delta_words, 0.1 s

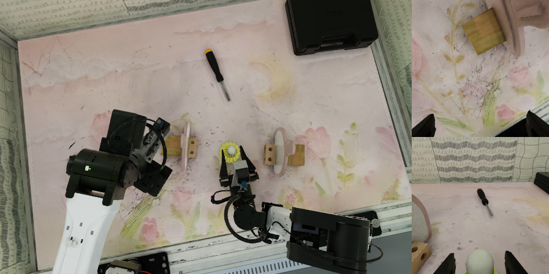R 73 762 71, -19 7 98, 98 0 19, 48. L -142 654 28, 5 100 7, 85 0 -53, 89. Camera 832, 0 99 15, 100 0 0

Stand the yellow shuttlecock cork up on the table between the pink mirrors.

R right 1 up 4 near 7 tipaway 0 open 1 L right 0 open 1
